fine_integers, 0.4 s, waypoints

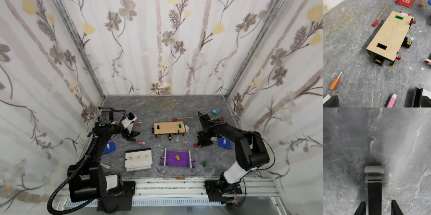R 255 -222 33, -5 10 -99, -96 -29 1, 29. L 304 217 177, 41 -70 -58, -86 -51 0, 94. Camera -127 63 893, 64 -2 -77, -1 -100 1
25512,-22229,3310,-24742,18385,1533,2926,30403,21675,17691,21279,-12073,10951,9440

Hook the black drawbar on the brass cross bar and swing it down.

25746,-22048,2174,-24705,18336,1392,2960,30406,21702,17701,21279,-12090,10953,9440
